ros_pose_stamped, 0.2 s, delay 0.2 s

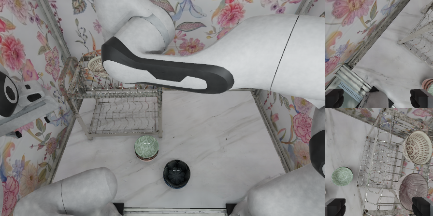R 363 177 501, 32 10 -94, 91 23 34, 76. L 201 470 386, 0 0 -100, 64 -77 0, 78. Camera -129 54 880, 64 0 -77, 0 -100 0
right_pose: {position: {x: 0.3635, y: 0.1771, z: 0.5010}, orientation: {x: 0.606, y: 0.777, z: 0.141, w: 0.097}}
right_gripper: {position: 0.0765}
left_pose: {position: {x: 0.2014, y: 0.4697, z: 0.3865}, orientation: {x: 0.940, y: 0.340, z: 0.001, w: 0.001}}
left_gripper: {position: 0.0780}

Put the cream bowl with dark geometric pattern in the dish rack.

right_pose: {position: {x: 0.3635, y: 0.1790, z: 0.5029}, orientation: {x: 0.605, y: 0.777, z: 0.141, w: 0.097}}
right_gripper: {position: 0.0780}
left_pose: {position: {x: 0.2015, y: 0.4699, z: 0.3863}, orientation: {x: 0.940, y: 0.341, z: 0.001, w: 0.001}}
